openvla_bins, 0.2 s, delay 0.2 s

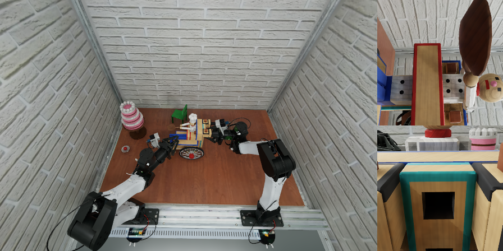R 89 44 844, -100 -5 -3, 2 -78 62, 31. L -62 73 782, 66 -60 45, 0 -59 -81, 41. Camera 889, 1 -62 -79

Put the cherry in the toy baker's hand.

128 131 126 127 136 139 0 108 128 140 103 114 121 110
